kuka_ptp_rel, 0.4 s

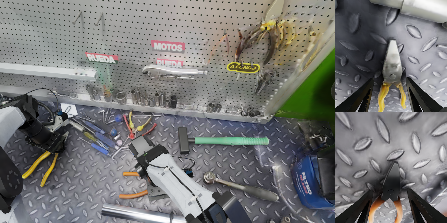R joints 43 121 84 -53 0 116, 281 33 12, -1 0 -100, -95 -30 1, 72. L joints 31 129 98 -60 -1 43, 362 450 16, -2 0 -100, -22 -98 0, 67. Camera 131 -21 724, 54 7 -84, 13 -99 0

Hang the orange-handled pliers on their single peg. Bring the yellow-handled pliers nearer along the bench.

R: GRIP(70.6)
L: PTP_REL {A1 0.06, A2 0.18, A3 -0.17, A4 0.35, A5 0.02, A6 0.05}
L: GRIP(66.9)
